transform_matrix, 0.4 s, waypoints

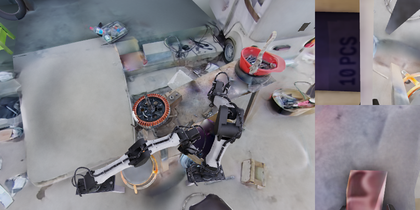R 450 -502 628, 41 -48 -77, -77 -63 -1, 37. L 152 -259 500, -18 -33 -93, -70 70 -11, 6. Camera -96 -50 1529, 52 -3 -86, -9 -100 -2
right matrix: 0.486 -0.773 0.408 0.450 -0.603 -0.635 -0.484 -0.502 0.633 -0.011 -0.774 0.628; gripper: 0.037
left matrix: -0.688 -0.702 -0.184 0.152 -0.629 0.703 -0.331 -0.259 0.362 -0.112 -0.925 0.500; gripper: 0.006

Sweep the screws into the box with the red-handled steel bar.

right matrix: 0.541 -0.763 0.353 0.398 -0.608 -0.646 -0.462 -0.502 0.581 0.035 -0.813 0.631; gripper: 0.034
left matrix: -0.689 -0.701 -0.184 0.152 -0.628 0.704 -0.332 -0.259 0.363 -0.113 -0.925 0.500; gripper: 0.000
